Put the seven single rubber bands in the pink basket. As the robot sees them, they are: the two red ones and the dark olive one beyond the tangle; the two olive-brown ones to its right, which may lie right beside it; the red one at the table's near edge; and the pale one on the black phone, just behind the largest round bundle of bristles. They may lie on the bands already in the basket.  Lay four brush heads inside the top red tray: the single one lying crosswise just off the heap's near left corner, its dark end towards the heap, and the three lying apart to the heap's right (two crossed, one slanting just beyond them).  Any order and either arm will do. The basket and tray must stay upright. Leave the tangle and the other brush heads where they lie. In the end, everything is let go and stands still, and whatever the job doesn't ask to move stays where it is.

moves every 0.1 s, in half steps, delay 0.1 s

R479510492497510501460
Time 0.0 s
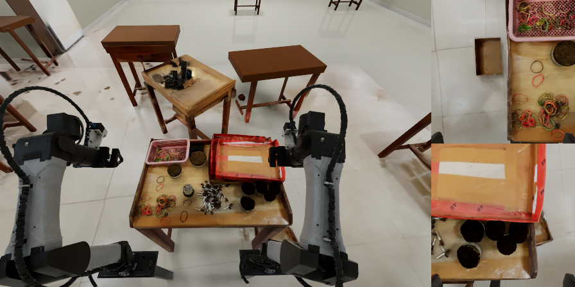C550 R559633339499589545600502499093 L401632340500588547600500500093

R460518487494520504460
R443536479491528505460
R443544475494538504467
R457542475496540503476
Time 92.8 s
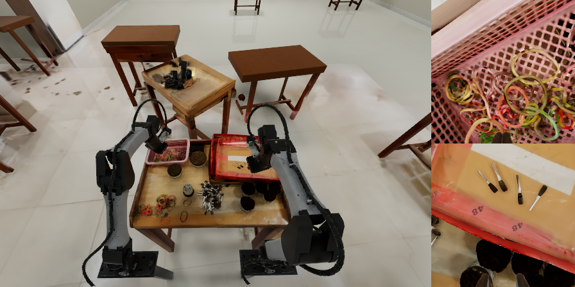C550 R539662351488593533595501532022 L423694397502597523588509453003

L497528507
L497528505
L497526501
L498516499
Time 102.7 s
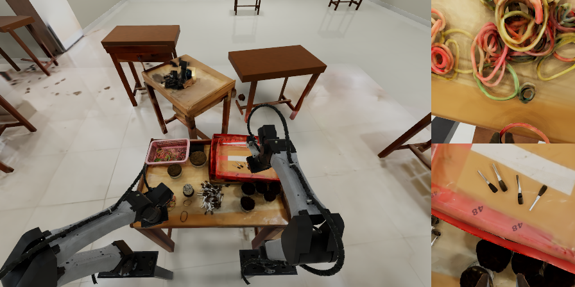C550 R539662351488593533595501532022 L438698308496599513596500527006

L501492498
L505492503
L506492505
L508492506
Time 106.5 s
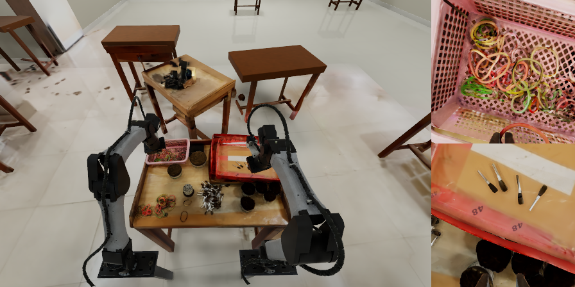C550 R539662351488593533595501532022 L424686390500597523596493526006

L492538540508502497500
L492530536508502497500
L493526532508502497500
L493526528508502497500
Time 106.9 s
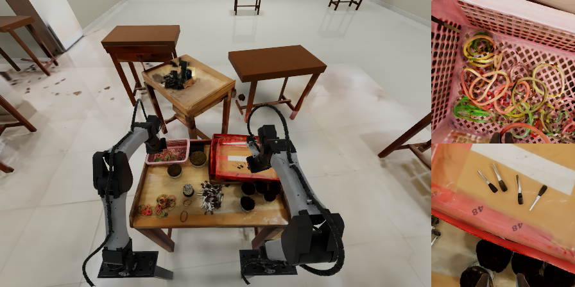C550 R539662351488593533595501532022 L424691394501597524596493526006

L495526524508500497500
L494528522508500497500
L493530514
L493536510
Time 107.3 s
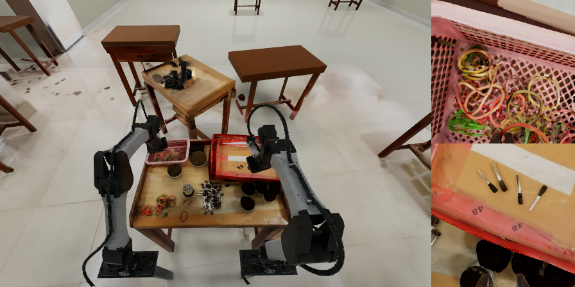C550 R539662351488593533595501532022 L424692397502596528596491525006

L492538507
L493536505
L492534503499500497514
L492528503499500497514
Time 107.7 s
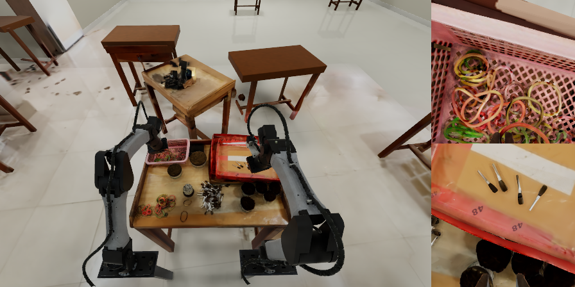C550 R539662351488593533595501532022 L424694398502596529596490525008

L492526503499500497509
L491526500
L491526500
L494522499
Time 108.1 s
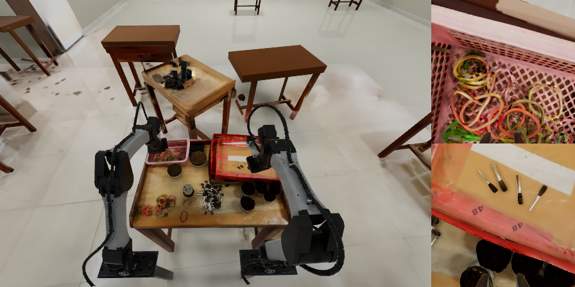C550 R539662351488593533595501532022 L424695398503596529596490525019

L497514501
hold
hold
hold
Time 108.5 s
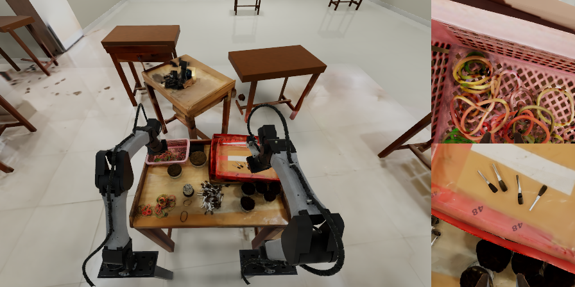C550 R539662351488593533595501532022 L423698398503596528596489525019

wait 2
L502476492499504502500
L502452486496506503500
L512426461496510505500
L521396443498514504500
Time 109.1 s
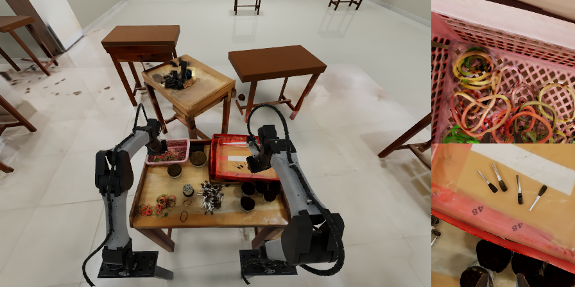C550 R539662351488593533595501532022 L423698396503597526597491524019

L528392427501514503500
L538400416503514504500
L544424413501514503500
L532454438498510504500
